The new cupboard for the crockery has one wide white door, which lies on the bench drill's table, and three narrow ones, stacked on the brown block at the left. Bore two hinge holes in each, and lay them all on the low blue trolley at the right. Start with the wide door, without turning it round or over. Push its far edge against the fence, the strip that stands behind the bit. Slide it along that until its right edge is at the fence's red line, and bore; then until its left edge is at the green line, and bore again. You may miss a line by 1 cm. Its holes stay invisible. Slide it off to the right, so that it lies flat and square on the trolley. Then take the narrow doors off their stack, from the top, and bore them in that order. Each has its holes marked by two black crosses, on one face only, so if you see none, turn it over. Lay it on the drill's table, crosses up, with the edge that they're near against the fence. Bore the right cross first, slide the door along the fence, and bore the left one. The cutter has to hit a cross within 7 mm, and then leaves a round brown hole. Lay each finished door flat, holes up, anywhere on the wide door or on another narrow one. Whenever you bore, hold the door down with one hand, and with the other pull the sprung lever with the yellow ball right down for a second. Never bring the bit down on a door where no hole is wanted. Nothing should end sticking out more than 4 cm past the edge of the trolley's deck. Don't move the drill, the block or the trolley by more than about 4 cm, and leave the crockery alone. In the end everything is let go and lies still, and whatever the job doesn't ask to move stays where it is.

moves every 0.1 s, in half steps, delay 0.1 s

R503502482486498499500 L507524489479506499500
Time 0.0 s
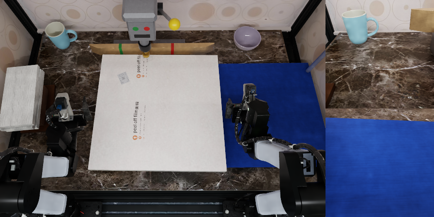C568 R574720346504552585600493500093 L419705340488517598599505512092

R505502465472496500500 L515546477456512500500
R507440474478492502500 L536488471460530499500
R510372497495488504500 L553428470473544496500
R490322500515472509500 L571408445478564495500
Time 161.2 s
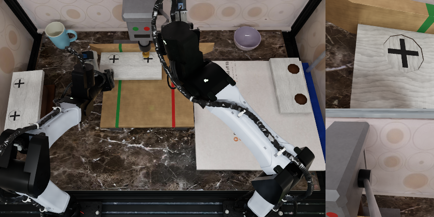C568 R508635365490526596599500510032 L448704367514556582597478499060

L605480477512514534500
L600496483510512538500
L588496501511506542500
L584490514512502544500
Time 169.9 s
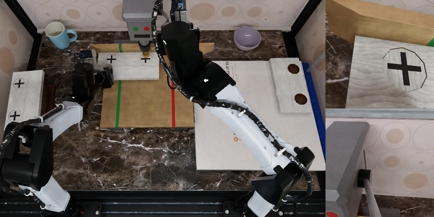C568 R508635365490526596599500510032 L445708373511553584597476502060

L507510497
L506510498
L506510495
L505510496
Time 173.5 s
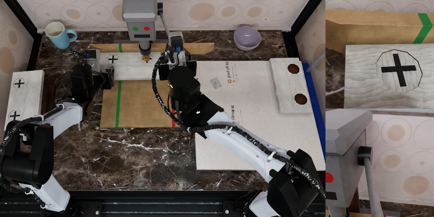C568 R508654359489507599599495512032 L447707374518548586598484488060

R500640503489504509490 L465562485486492511500
R499644506483504508490 L465566485486492511500
R499648506479502509490 L465570482484492513500
R499656506476502509490 L465574482484492513500
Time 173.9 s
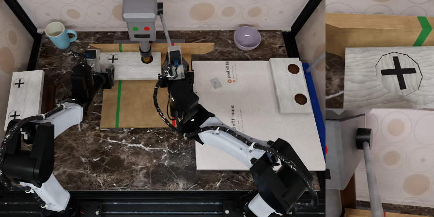C568 R508665360490500599599493510032 L447707374518546587598484488060

R500658503475500510490 L465578479482490512500
R500664500472500510490 L465582479480490514500
R498678501465500508490 L465586476477490513500
R498690501459500507490 L464590475477492513500
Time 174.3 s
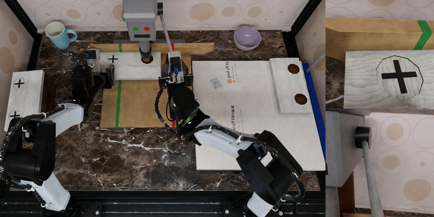C568 R508667360490490599599494509032 L447707375518544588598484487060

R498700501453498505490 L465594472474492513500
R498710501448498503490 L466596471474492513500
R498710501444498501490 L465600469473492514500
R498710501440498499490 L465604469471490515500
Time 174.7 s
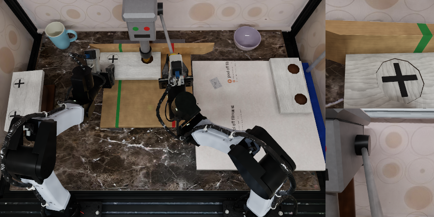C568 R508667360491482598600497509032 L447707376519541589598484487060

R498710501438498499490 L466600468470492514500
R498710501436498498490 L465598466469492515500
R498710501435498496490 L464592465469490515500
R498710501435498496490 L465590464469492515500
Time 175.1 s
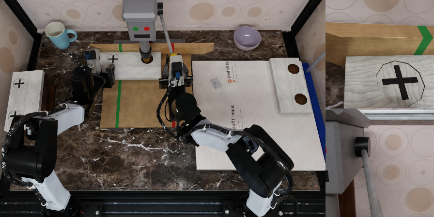C568 R508667360491481598600498509032 L447707376519540590598484487060

R498710501435498496490 L465586464467492514500
R498710501435498496490 L464582465467492514500
R500642490435498496490 L465576464469492515500
R499574480435498496490 L465570466469490515500
R500522477433498497490 L465566466469490515500
R501472476442500495490 L465564466469492515500
R502438480448500496490 L462542466470490514500
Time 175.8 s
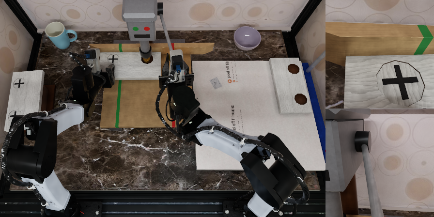C568 R508664360490495599600499510032 L447707376519541589598484487060

R503408485453500497490 L464520465473492514500
R502394499462500497490 L465498464472482497500
R503394513468498498490 L466478468474474480500
R501432520469498500490 L467496485479474481500
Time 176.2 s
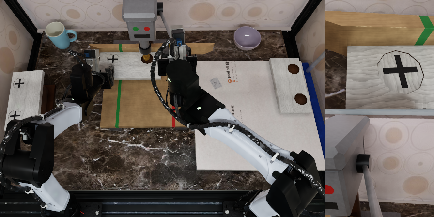C568 R508645360491511599600499509032 L446708373518549585598482490060

R501458520469498500490 L469510500488478489500
R502484512472498500490 L471506508497484497500
R501498504476500499490 L471504508501486502500
R501502502486500501490 L471504508501488504500
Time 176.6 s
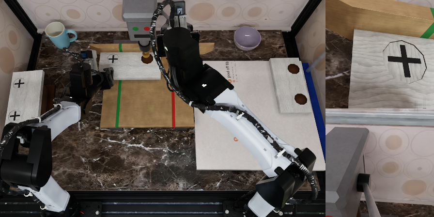C568 R508635365491521597600498510032 L446708371518554582596473497060

R501500502493500503490 L471502508501488504500
R501500502497500505490 L471502508502488506500
R501500502497500505490 L471502508502488506500
R501500502497500505490 L481502518502490506500
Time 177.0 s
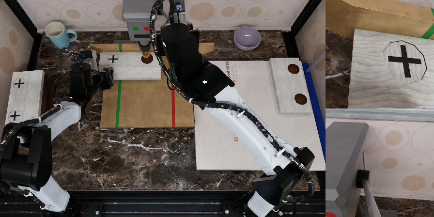C568 R508635365491524597599498510032 L446708372518554582596473497060

R501500502497500505490 L493502523501490504500
R501500502497500505490 L508502519501492504500
R501500502497500505490 L522504508498494504500
R501500502497500505490 L547504501
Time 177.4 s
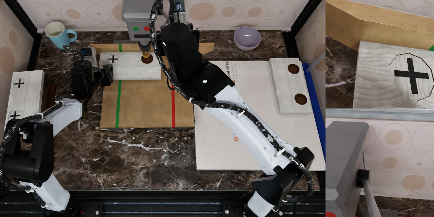C568 R508635365491525596599498510032 L445708375514553584597474501060

L571504499
L590504497
L606504497499506498500
L611506495497508497500
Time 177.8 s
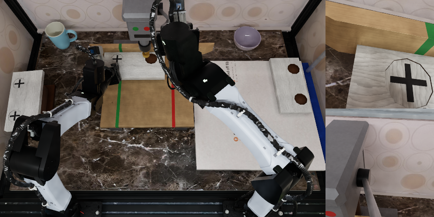C568 R508635365491526596599497510032 L453708376508553585597477505060

L609504494497506497500
L606504494496506495500
L607504493495506497500
L592504493495506497500
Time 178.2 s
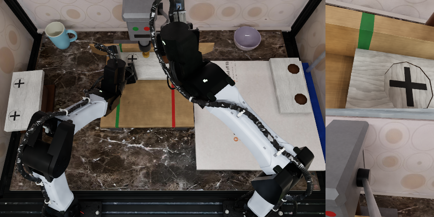C568 R508635365491526596599497510032 L467708377508552585597477505061

L573506492495506497500
L552506491496506495500
L539504491496506495500
L534506491497508497500
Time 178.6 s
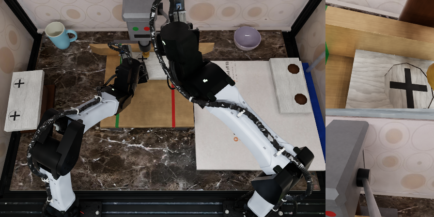C568 R508635365491526596599497510032 L475708378508552585597477506061

L532504489496510498500
L532504489497510497500
L532506489496510498500
L532504489497510497500
L532504489497510497500
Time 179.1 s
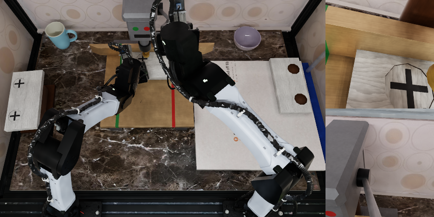C568 R508635365491526596599497510032 L475708378507553585597477506061

L530504489497510497500
L524506491496510498500
L515504496496508498500
L507504497
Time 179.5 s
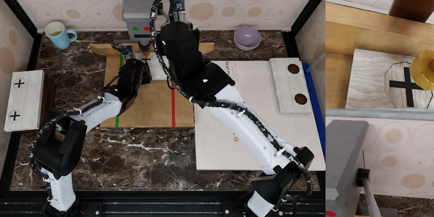C568 R508635365491526596599497510032 L479708377510553584597476504061

L503504497
L503504497
L502504499
L500504497
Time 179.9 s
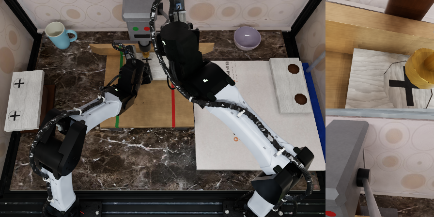C568 R508635365491526596599497510032 L479708377511553584597475503061

L499504498
L499504498
L499504498
L499504498
L499504498
L499504498
L486494480501504507500
L474486462503508516500
L468488464502514524500
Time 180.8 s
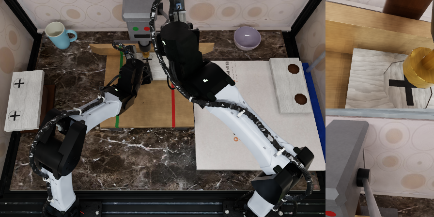C568 R508635365491526596599498510032 L480708376513553584597475501061

L464488475504514530500
R501532486505502503490 L465502492506506526500
R500566469509502505490 L466516496505498519500
R501608460514502504490 L468530495501494514500
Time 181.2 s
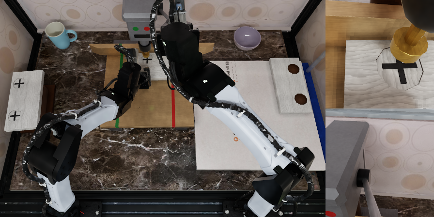C568 R508636364490524597599498511032 L480707373517553583598483490061

R498638460514502504490 L465542495500492513500
R499650473511504504490 L463546496497490513500
R499656486510506502490 L465550495496490511500
R501648494505506503490 L465552495494490512500
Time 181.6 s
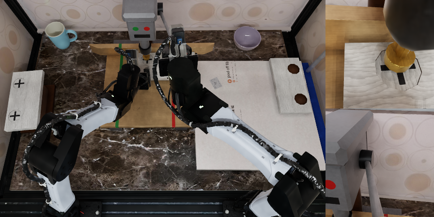C568 R508650359488512598599497513032 L480707373518550585598484488061

R499644498503506503490 L464556493493490513500
R500642503497506503490 L464560493490490513500
R499638506493506503490 L464564493490490513500
R500634503490504503490 L465568492490490513500
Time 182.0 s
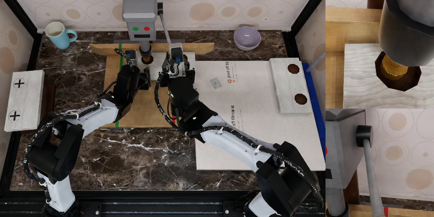C568 R508665360489505599599496512032 L480707373519549585598483488061

R500634500487504503490 L465572492489490514500
R500500500500500500490 L500500500500500500500
R500500500 L500500500
R500504500 L496502501
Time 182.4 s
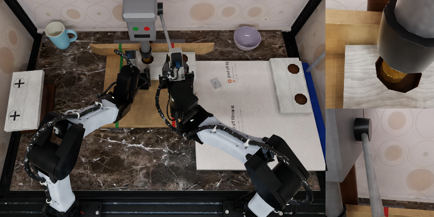C568 R508668360489501599599497511032 L480707373519547586598483488061

R500506500 L496502501
R500506500 L494504499
R500506500 L494502499
R500506500 L494502499
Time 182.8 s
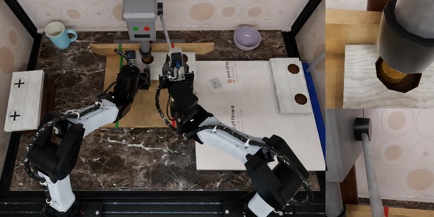C568 R508668360489501599599497511032 L480707373519547586598483488061

R500506500 L494502499
R500506500 L494502499
R500506500 L475512495493492508500
R500506500 L453522489485486517500
R500526500 L453530489487486516500
R502546499 L456538490487486516500
R500550497 L457546488489488514500
R500554497 L457554488489488514500
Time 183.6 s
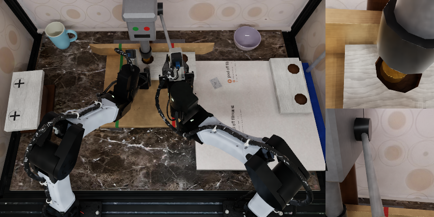C568 R508668360489501599599497511032 L480707373519548585598483488061

R500558497493500498490 L457558488489488514500
R500562497490500498490 L459562487489488514500
R500566497490500498490 L459566487489488514500
R500570497487500497490 L459568487487488516500
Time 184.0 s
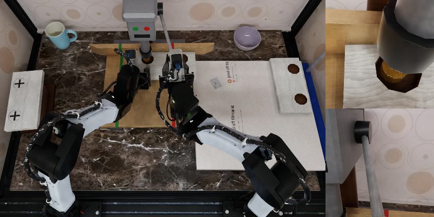C568 R508668360489498599599497511032 L480707373519547586598483488061

R500574497487500497490 L460570489487488516500
R500578497485500497490 L460574489485488517500
R500580497485500497490 L460576489485488517500
R500586497482500497490 L459580487485488517500
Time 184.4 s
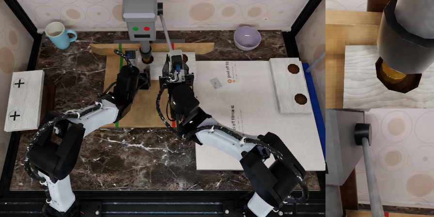C568 R508668360489495599599497511032 L480707374519546586598483487061

R500586497482500497490 L459582487484488518500
R500586497479500496490 L457584486483488517500
R502526493476500496490 L459588484481488518500
R501468489473500496490 L458590483481488518500
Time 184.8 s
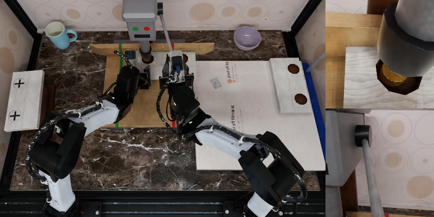C568 R508668360489494599599498511032 L481707374519545587598482487061

R501450489472500497490 L458558483481488518500
R501436486477502498490 L456526481480488519500
R502428490485502497490 L458526480480488519500
R503418495490502498490 L458526480481488518500
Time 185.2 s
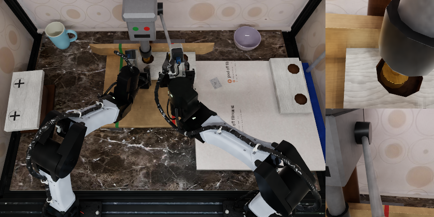C568 R508664359489508599599499511032 L481707375519545587598483488061

R502408499493502498490 L456530481483488517500
R501400504497502497490 L456528484486488514500
R499396511497502497490 L456512487487488516500
R499396518500502497490 L457498486489488514500
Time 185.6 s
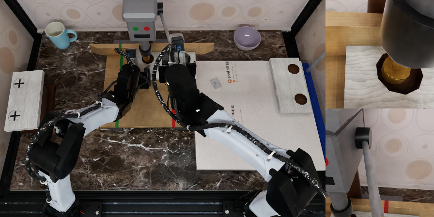C568 R508655359489518598599499511032 L480707374519548586598484488061

R500412526496502498490 L463486486490488513500
R499450524485502494490 L464474491492488512500
R499476521475502492490 L468476495495488509500
R498488520471502490490 L469476500498488507500
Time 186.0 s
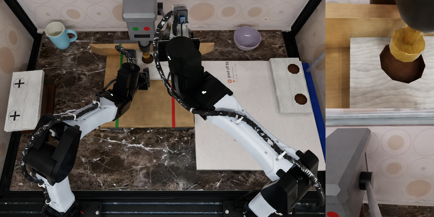C568 R508636364489516598599503511032 L479707372517554583598487488061

R498508507476500489490 L471476503504488505500
R498508507488500492490 L473476504505488503500
R498506507499502493490 L474476506505488503500
R498504507502502493490 L474476506505488503500
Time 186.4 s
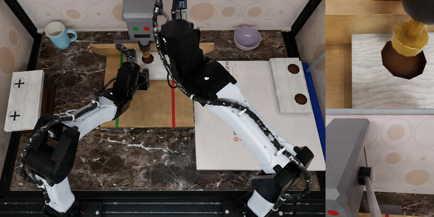C568 R508635365489529595599502510032 L479707371516556581599488489061

R498504507502502493490 L475476507505488503500
R498504507502502493490 L478478510507490502500
R498504507502502493490 L482478512508492501500
R498504507503502495490 L487478513509494498500
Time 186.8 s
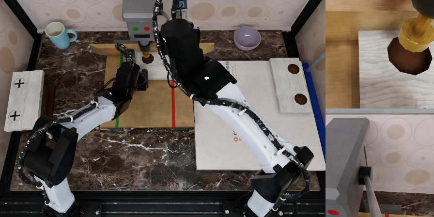C568 R508635365489529595599502511032 L477707370514557581599490491061

R498504507503502495490 L492480512509494498500
R498504507503502495490 L498480510507498497500
R498504507503502495490 L506480508507500497500
R498504507503502495490 L508482507508502494500
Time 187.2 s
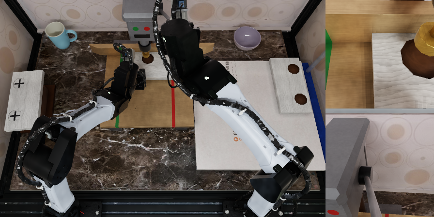C568 R508635365489529595599502511032 L474707371510557582599491494061

R498504507503502495490 L511482507508502494500
R498504507503502495490 L512482506506502495500
R498504507503502495490 L511482504506502495500
R498504507503502495490 L511484504506502495500
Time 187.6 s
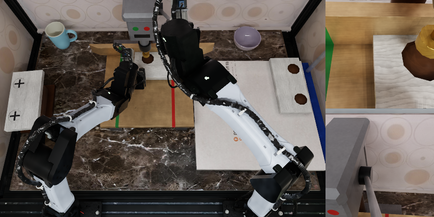C568 R508635365489529595599502511032 L474706371510556582599491494061

R498504507503502495490 L510486502505502496500
R498504507503502495490 L508490501
R498504507503502495490 L506494501
R498504507503502495490 L504498499
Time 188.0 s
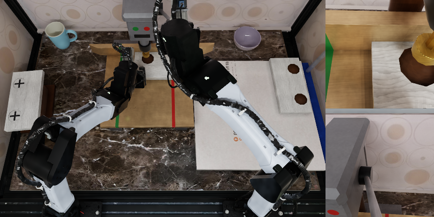C568 R508635365489529595599502511032 L475705372510554583599490494061

R498504507503502495490
R498504507503502495490
R501502507503504495529 L510510500498498488500
R503500507505506496530 L519518498496494480500
R498498481504502502526 L512514498498500491500
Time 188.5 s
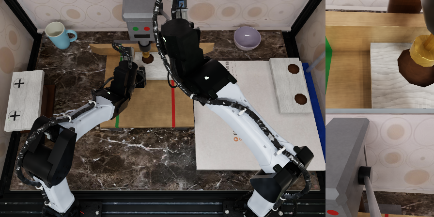C568 R509636366490530595600501510047 L475704372511554584599488495061

R479488442506494511500 L503512497499506506500
R476494394503478529500 L496514495495496494500
R481492356500464544500 L495512494492486478500
R521498367498458564500 L497528500492486478500
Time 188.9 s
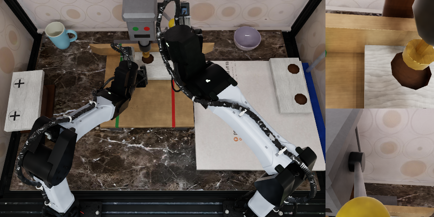C568 R511644362488534593599502512060 L476704372513553584599484495061

R552504399495458576500 L498544504495490484500
R573526428489458581500 L507542502495494491500
R577548445483458581500 L514544499495496497500
R559570465476456579500 L526546497493498501500
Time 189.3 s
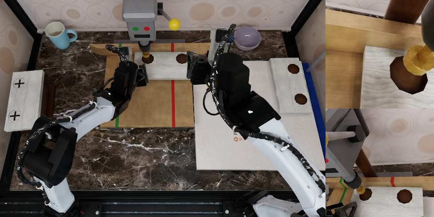C568 R528651348466534588592534522060 L477703373514551585597474499061

R549580484471458578500 L533546496491498502500
R524584520461458576500 L548540499493498503500
R501590543454456573500 L555532504495496504500
R483600558448452573500 L565528504494496502500
